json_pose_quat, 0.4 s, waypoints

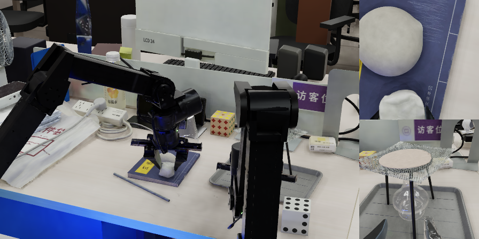R 377 -215 113, 99 5 -14, 5 -100 -2, 35. L 412 28 35, 32 8 -94, 23 -97 -1, 34. Camera -749 -468 699, 85 34 -39, 37 -93 0
{"right": {"position": [0.377, -0.215, 0.113], "rotation": [0.022, -0.754, -0.013, -0.657], "gripper": 0.035}, "left": {"position": [0.412, 0.028, 0.035], "rotation": [0.023, -0.979, -0.115, -0.167], "gripper": 0.034}}

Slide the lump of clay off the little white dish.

{"right": {"position": [0.378, -0.215, 0.113], "rotation": [0.023, -0.753, -0.013, -0.657], "gripper": 0.036}, "left": {"position": [0.411, 0.029, 0.035], "rotation": [0.024, -0.979, -0.116, -0.167], "gripper": 0.052}}
